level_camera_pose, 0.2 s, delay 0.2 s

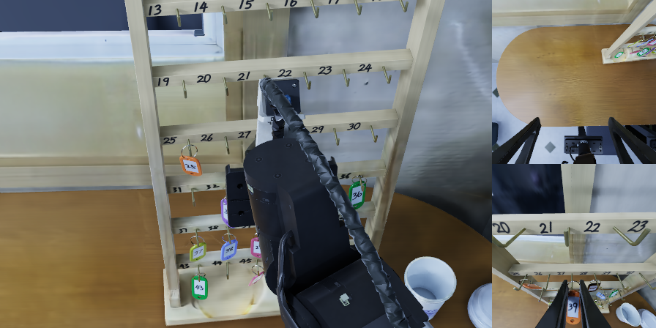R 28 563 471, -10 29 95, 99 0 11, 18. L -275 628 275, -1 88 48, 100 1 1, 93. Camera 949, 1 78 62, 100 -1 0
R507641368490529595599500511018 L431657319499588548600501501093

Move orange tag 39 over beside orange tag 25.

R507637365488526596599502512014
